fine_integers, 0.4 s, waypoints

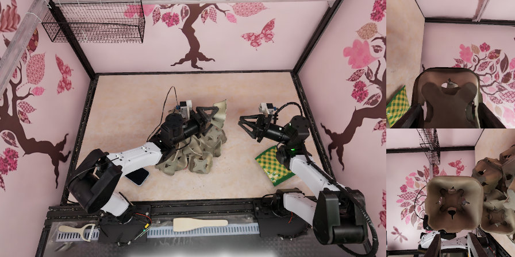R 274 -156 245, 44 90 -1, -2 0 -100, 29. L 304 -51 242, 51 -86 -7, 6 -4 100, 64. Camera -126 47 917, 49 -2 -87, -4 -100 0
27442,-15551,24458,-15487,3716,-3398,2887,30446,-5132,24211,15861,4604,3864,6433

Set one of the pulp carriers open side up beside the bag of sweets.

27451,-15551,24433,-15489,3720,-3394,2771,30414,-5955,24389,15114,4366,3890,6060
